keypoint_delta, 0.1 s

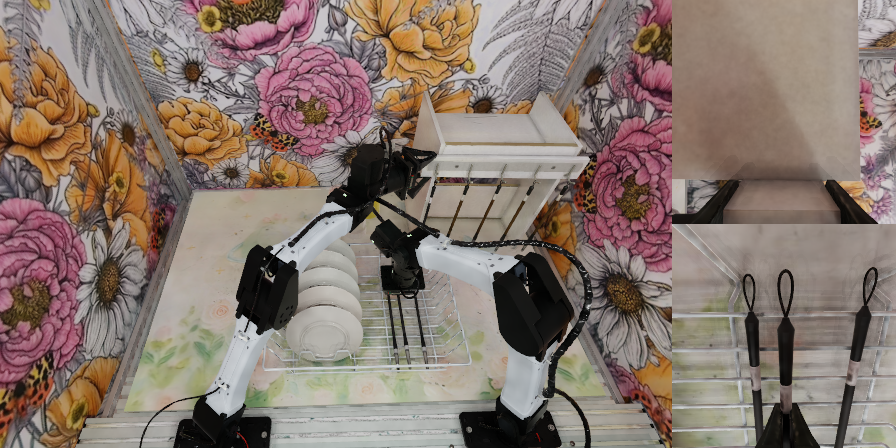R 156 808 455, 1 99 14, 100 -1 3, 6. L 215 536 634, 89 1 46, 1 -100 1, 59. Camera 868, -1 76 65, 100 1 0

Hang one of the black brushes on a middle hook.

R522425494505497519493497519 L500500500500512500500488500
